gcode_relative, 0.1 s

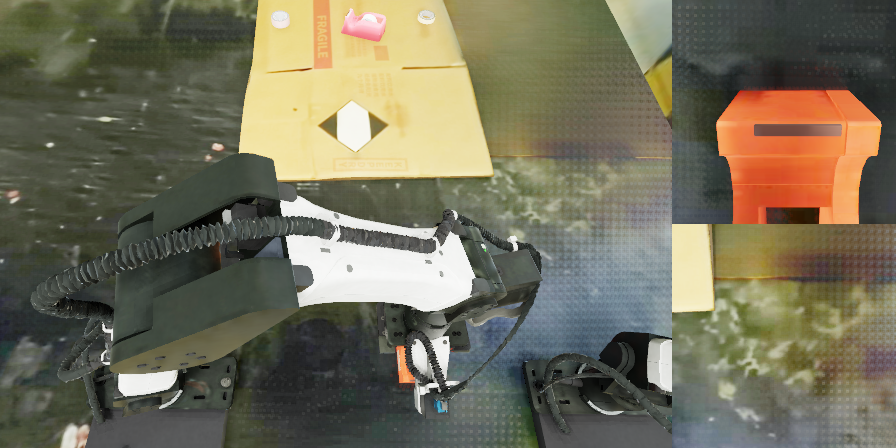R 272 -354 324, 49 -1 -87, 1 -100 1, 94. L 60 -49 29, -14 -1 -99, -2 100 -1, 72. Camera -38 75 596, 46 -1 -89, 1 -100 2

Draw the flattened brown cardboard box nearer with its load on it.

T1 G91 G1 X3.4 Y1.4 Z-2.5
T2 G91 G1 X0.9 Y1.1 Z16.6 A0.1 B0.2 C0.0 S73.0
